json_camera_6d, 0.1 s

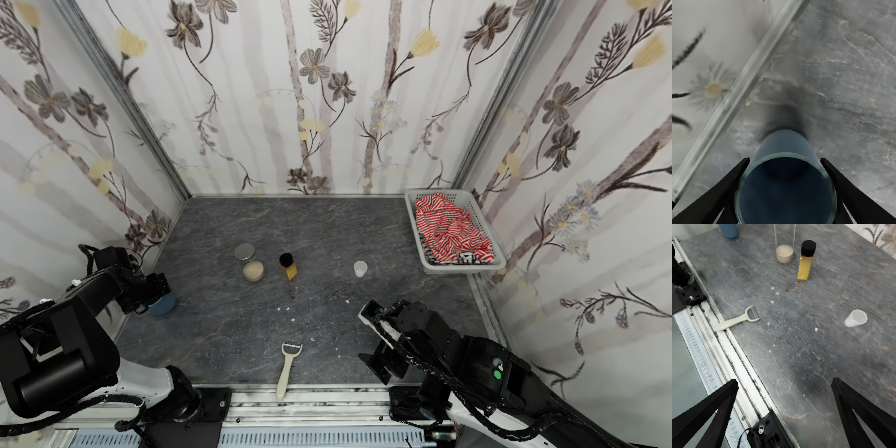R 89 259 581, -55 18 82, 58 -63 52, 95. L -557 218 781, -21 37 91, 82 -44 37, 73. Camera 804, 1 -63 -77
{"right": {"position": [0.089, 0.259, 0.581], "rotation": [-0.603, -0.760, -0.242, 0.577, -0.626, 0.525], "gripper": 0.095}, "left": {"position": [-0.557, 0.218, 0.781], "rotation": [-0.533, -0.820, 0.210, 0.820, -0.440, 0.366], "gripper": 0.073}}

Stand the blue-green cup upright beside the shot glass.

{"right": {"position": [0.089, 0.259, 0.581], "rotation": [-0.603, -0.760, -0.242, 0.577, -0.626, 0.525], "gripper": 0.095}, "left": {"position": [-0.502, 0.236, 0.727], "rotation": [-0.454, -0.830, 0.324, 0.881, -0.362, 0.305], "gripper": 0.067}}
